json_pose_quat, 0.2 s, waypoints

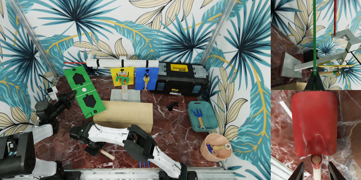R 140 122 41, 0 -5 -100, 88 -48 2, 44. L 397 266 233, 87 -50 2, -17 -26 95, 4. Camera -108 -64 896, 62 -2 -78, 0 -100 2
{"right": {"position": [0.140, 0.122, 0.041], "rotation": [0.021, 0.860, 0.510, -0.014], "gripper": 0.044}, "left": {"position": [0.397, 0.266, 0.233], "rotation": [0.553, 0.656, 0.250, 0.449], "gripper": 0.004}}

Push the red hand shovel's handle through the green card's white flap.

{"right": {"position": [0.141, 0.123, 0.030], "rotation": [0.016, 0.856, 0.516, -0.006]}, "left": {"rotation": [0.552, 0.656, 0.250, 0.450], "gripper": 0.000}}
